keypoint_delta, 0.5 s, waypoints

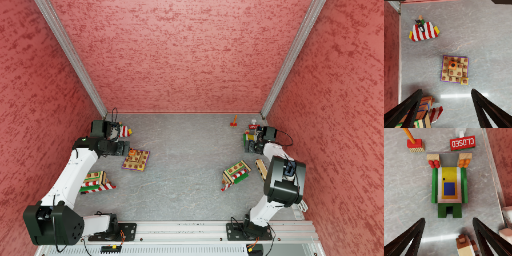R 369 828 534, 6 84 54, 99 1 -12, 86. L -344 704 443, -1 87 49, 100 3 -4, 89. Camera 893, 1 77 63, 100 -1 0

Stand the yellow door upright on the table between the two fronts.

R503538518496500501505500500 L500498500505499502496499502
